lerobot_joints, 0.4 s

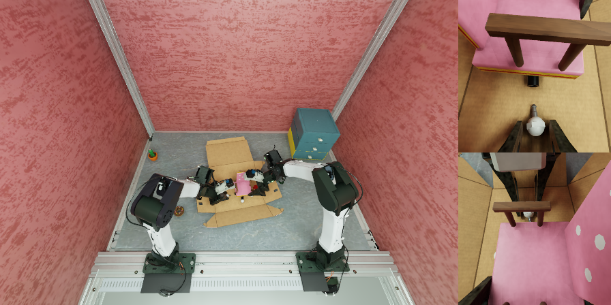R joints 24 115 69 -26 -48 -67, 320 -30 52, -11 76 -64, 99 15 0, 78. L joints -22 101 42 -2 34 44, 290 85 16, 16 -67 -73, -97 -24 2, 30. Camera -130 85 869, 64 -2 -77, -1 -100 2
{"right_j1.pos": 23.6, "right_j2.pos": 114.5, "right_j3.pos": 69.3, "right_j4.pos": -26.3, "right_j5.pos": -48.5, "right_j6.pos": -66.6, "right_grip.pos": 83, "left_j1.pos": -21.9, "left_j2.pos": 100.9, "left_j3.pos": 42.0, "left_j4.pos": -1.9, "left_j5.pos": 33.7, "left_j6.pos": 44.3, "left_grip.pos": 32}

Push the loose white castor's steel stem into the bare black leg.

{"right_j1.pos": 23.6, "right_j2.pos": 114.5, "right_j3.pos": 69.3, "right_j4.pos": -26.3, "right_j5.pos": -48.5, "right_j6.pos": -66.6, "right_grip.pos": 77, "left_j1.pos": -22.3, "left_j2.pos": 101.0, "left_j3.pos": 42.3, "left_j4.pos": -0.9, "left_j5.pos": 33.2, "left_j6.pos": 44.3, "left_grip.pos": 33}
